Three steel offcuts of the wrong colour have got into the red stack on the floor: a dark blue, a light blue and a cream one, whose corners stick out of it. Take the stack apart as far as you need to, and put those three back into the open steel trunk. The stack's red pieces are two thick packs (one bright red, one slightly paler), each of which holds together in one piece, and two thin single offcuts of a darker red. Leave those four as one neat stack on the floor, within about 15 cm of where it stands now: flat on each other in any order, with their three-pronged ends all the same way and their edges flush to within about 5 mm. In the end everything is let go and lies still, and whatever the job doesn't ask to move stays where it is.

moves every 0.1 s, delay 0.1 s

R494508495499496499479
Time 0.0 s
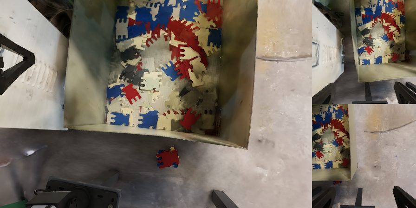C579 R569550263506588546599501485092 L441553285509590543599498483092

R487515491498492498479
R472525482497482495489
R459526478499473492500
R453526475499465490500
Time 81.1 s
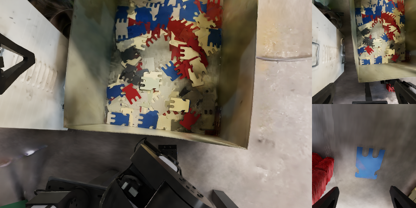C579 R498688231505600498502502600082 L441553285509590543599498483092

R489523507503508505500
R490513507502505504500
R492507505502503503500
R493503504502503503500
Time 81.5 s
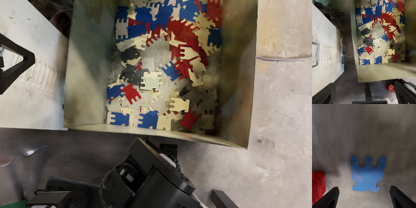C579 R497693232503600500506500600082 L441553285509590543599498483092

R494503503501503502500
R495503502501503502500
R496503501
R497502501
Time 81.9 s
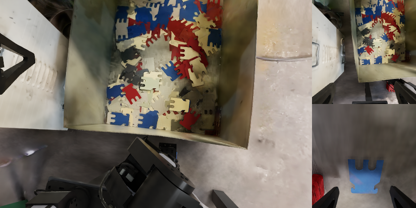C579 R496693233502600501508499600082 L441553285509590543599498483092

R497501501
R498501500
R498500500
hold
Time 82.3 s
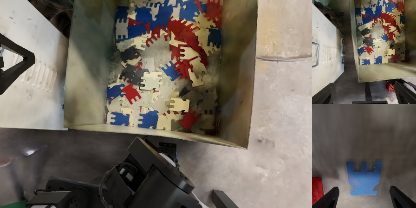C579 R496693233501600501509499600082 L441553285509590543599498483092

hold
hold
R500506499499500500490
R499513499499500500490
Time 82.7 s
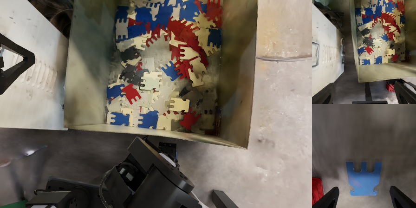C579 R496694233501600501510499600078 L441553285509590543599498483092

R500513499499500500494
R500510498
R499504499
R497503500
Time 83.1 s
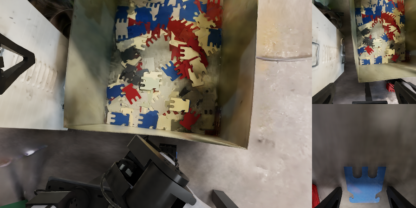C579 R496697233502600501510499600072 L441553285509590543599498483092

R498501500
hold
hold
hold
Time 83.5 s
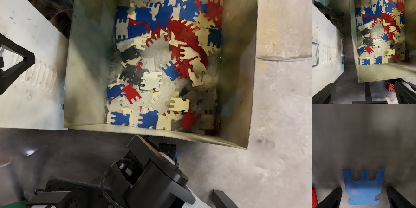C579 R496698233501600501510499600072 L441553285509590543599498483092

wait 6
R500500499500500500476
R500500499500500500476
R500500499500500500488
hold
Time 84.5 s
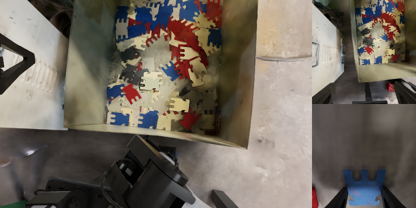C579 R495698233501600501510499600053 L441553285509590543599498483092

hold
hold
R501500499500500500506
hold
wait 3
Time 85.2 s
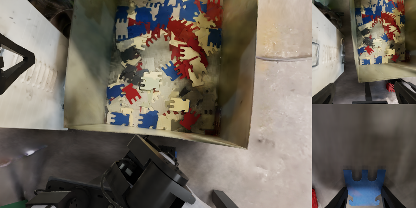C579 R495698233501600501510499600053 L441553285509590543599498483092

R500489499
R501477499
R503453498
R500431500
R500415500
R506412496
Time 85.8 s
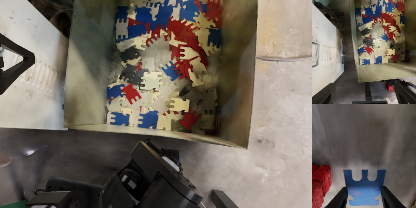C579 R497681232500600502510498600053 L441553285509590543599498483092

R517413489
R524415483497501496500
R524414483497501495500
R524414483496501494500
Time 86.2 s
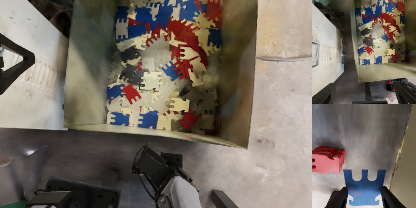C579 R498656230495600505510496599053 L441553285509590543599498483092

R524414484495500493500
R522414487494500491500
R514411499495501492500
R511410508495501493500
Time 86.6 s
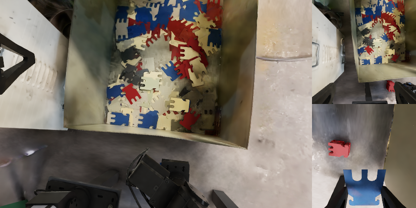C579 R500630229495600505510496599053 L441553285509590543599498483092

R513417521495501493500
R516423532495501493500
R518442548495499493500
R519460558494498493500
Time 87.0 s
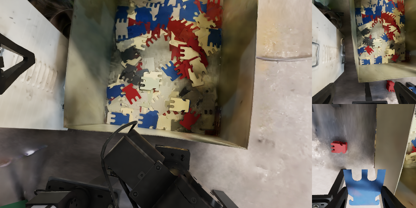C579 R498604241496600505515495599053 L441553285509590543599498483092

R523489564494496494500
R522506566495495495500
R520527561497494497500
R516539558499494499500
